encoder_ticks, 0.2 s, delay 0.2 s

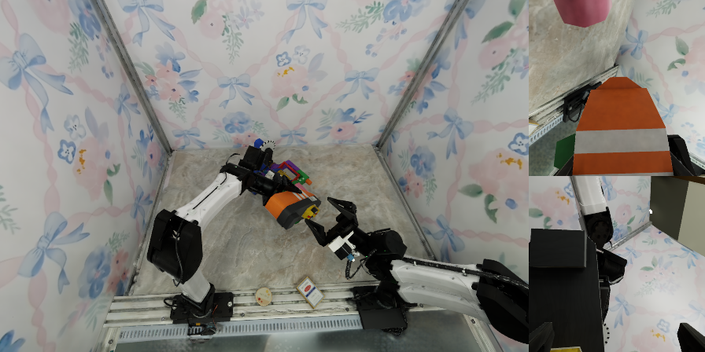R joints 47 56 8 72 -12 -57, 177 -64 305, 45 79 41, 23 -55 81, 93. L joints -29 94 78 -40 58 -62, 264 -4 248, -17 -89 -43, 33 -46 82, 58. Camera -123 113 859, 62 -3 -78, -5 -100 1
2583,2679,2137,2871,1913,1397,93,1720,3121,2935,1588,2713,1346,58

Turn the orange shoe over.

2582,2671,2112,2824,1893,1398,93,1718,3122,2939,1604,2722,1340,17
